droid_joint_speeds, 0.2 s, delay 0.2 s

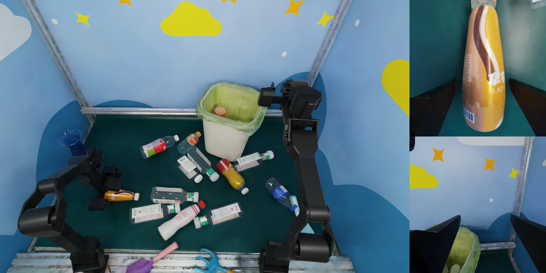R joints -4 82 89 -7 0 0, 459 -340 459, 100 -8 -1, -8 -100 0, 79. L joints 9 93 54 -51 7 101, 259 327 29, 1 -12 -99, -100 3 -1, 77. Camera -139 -67 889, 65 0 -76, 1 -100 1

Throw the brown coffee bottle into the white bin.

[0.00, 0.00, 0.00, 0.00, 0.00, 0.00, 0.08, -0.01, 0.00, 0.00, -0.02, 0.00, -0.01, 0.61]
